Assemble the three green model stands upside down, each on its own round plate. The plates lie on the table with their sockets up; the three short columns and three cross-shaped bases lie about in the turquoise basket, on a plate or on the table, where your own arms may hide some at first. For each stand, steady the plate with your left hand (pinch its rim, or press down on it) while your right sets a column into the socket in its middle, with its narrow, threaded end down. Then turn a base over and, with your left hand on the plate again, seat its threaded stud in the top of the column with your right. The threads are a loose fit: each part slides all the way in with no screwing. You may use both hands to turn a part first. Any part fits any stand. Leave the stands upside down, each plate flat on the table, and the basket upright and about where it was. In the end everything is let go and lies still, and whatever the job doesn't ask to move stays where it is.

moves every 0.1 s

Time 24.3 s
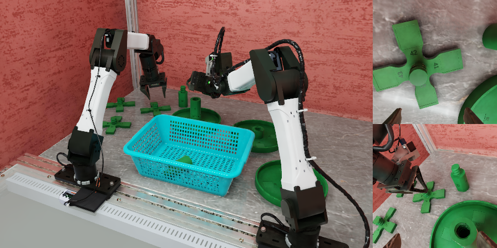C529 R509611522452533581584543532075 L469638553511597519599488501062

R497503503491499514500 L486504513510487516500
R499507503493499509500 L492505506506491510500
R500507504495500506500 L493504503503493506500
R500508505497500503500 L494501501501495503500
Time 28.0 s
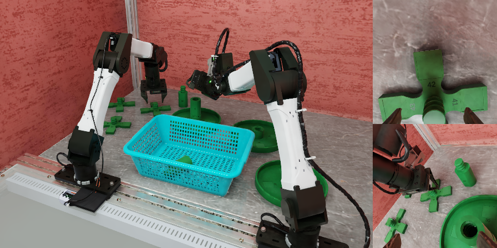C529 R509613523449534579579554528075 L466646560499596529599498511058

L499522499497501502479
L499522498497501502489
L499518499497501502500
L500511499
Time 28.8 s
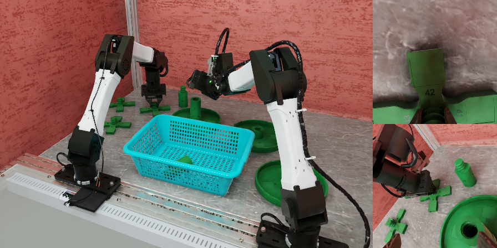C529 R509613523449534579579554529075 L466652560497596527600500510023

L502499498500500500479
L503495497500500499479
L503492497
L503485497
L503478497
L503467497
L504456499
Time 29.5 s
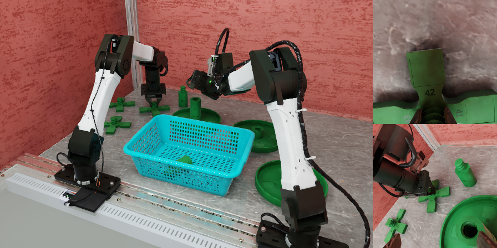C529 R509613523449534579579554529075 L465650559497597525599501510023

L506452503507495491490
L508454503512490483490
L510453500516485472490
L513445505522482464490
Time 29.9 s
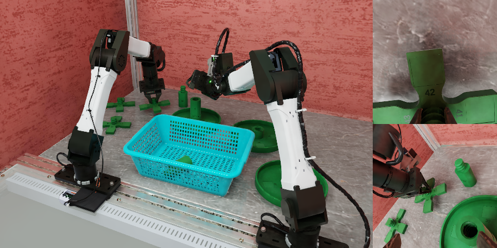C529 R509613523449534579579554529075 L465644556505595530598489518023

R500499500499500503500 L519432510526481456490
R499498500498500506500 L525422512529481452490
R498496501493499515500 L533416507529485448490
R497495502489499524500 L537412501528488446490
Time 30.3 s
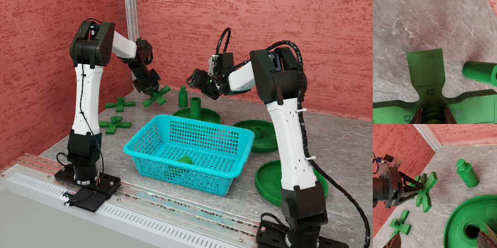C529 R509612523447532578576560527075 L468632552530581551581450531023

R496489505482497534500 L544415494526493444490
R495484507478496542500 L547419489525496444490
R491481506473494545500 L549428486523501445490
R488480501470492547500 L550434484521506446490
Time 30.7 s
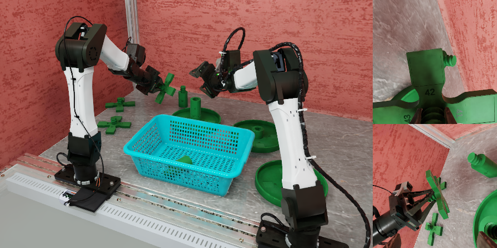C529 R509607525437526573553583516075 L475623547551556565551419529023

R485487498470491543500 L544438485520510451490
R484493496470490539500 L536439485520511455490
R485500498474491531500 L528444489519511464490
R486503500479492524500 L522453489516511471490
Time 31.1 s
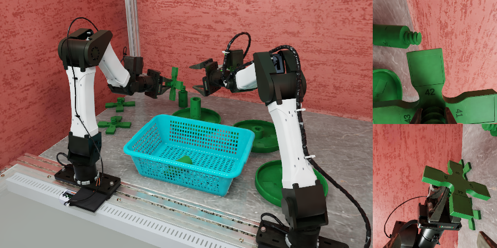C529 R506604525424517562515599491075 L485617543570523567515403518023

R490501501486494516500 L517459491513510480490
R494499501492496510500 L513462492512508486490
R496498501496497506500 L510467493510506491490
R498498502498498503500 L508474494508505494490
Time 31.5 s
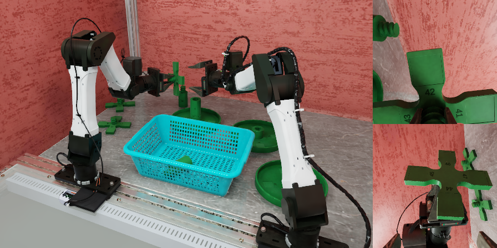C529 R504604524420514559505598483075 L487612542574511566505401512023

R499500502 L508479493506505495490
R499501503 L507481493506505496490
R499503502 L506483494505504497490
R499504501 L504487496504503498490
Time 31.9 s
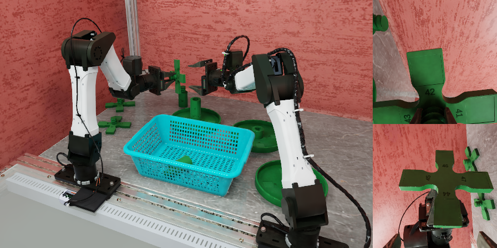C529 R504604525419514558504598483075 L489610541577507564502400509023

R500503500 L502490498503501498490
L500492499
L499494500
L499496500
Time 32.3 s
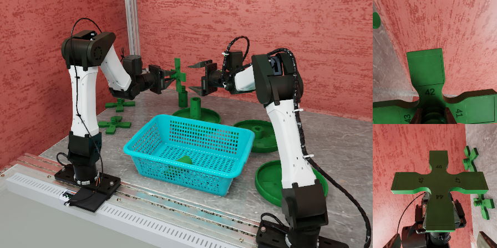C529 R504604525419514557504598482075 L489608541578505563501400507023

L499498500
hold
hold
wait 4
R493502505499501500500
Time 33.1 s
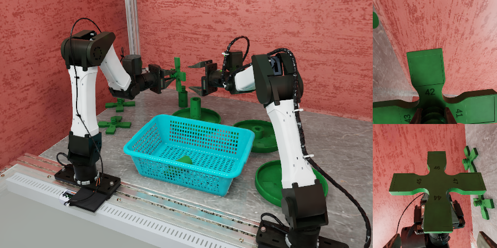C529 R504604525419514557504598482075 L489608541578504563501400506023

R486504510
R479507515498502500500
R475512516496502500500
R474513511495501500500
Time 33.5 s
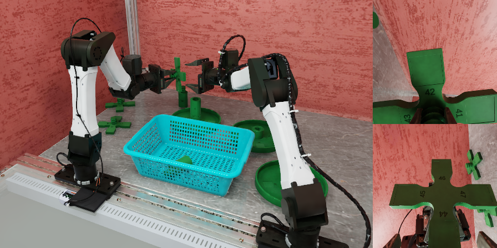C529 R500604530420513558504598483075 L489608541578505563501400506023

R477511508496501500500
R485509505497502500500
R491506504498502500500
R494504502
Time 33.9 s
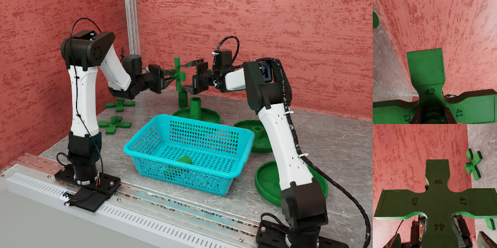C529 R496606532420514558504598481075 L489608541578505563501400506023

R495501500500500500500
R495500500
R495502499
R495502499
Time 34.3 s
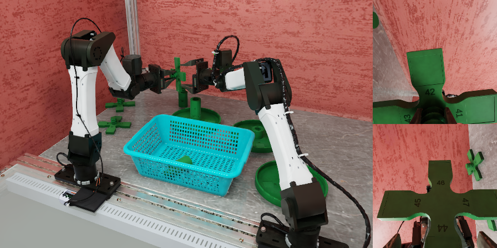C529 R496605532420514558504598482075 L489608541578505563501400506023

R495504499
R495504499
R495503499
R495503499
R496503499
R496502499
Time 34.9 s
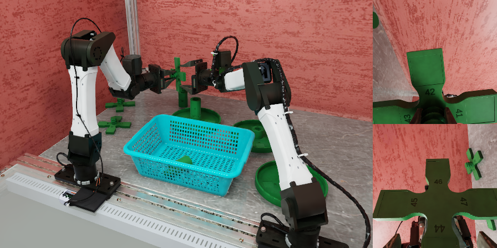C529 R495606532420514558504598481075 L489608541578505563501400506023

hold
hold
hold
hold
